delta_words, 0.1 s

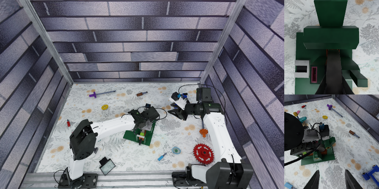R 165 635 416, -70 58 41, 45 -8 89, 45. L 18 791 408, 12 89 45, 96 2 -29, 20. Camera 903, 0 78 63, 100 0 0

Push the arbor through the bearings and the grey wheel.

R right 0 tipaway 0 close 1 L down 7 away 1 tipaway 0 close 20
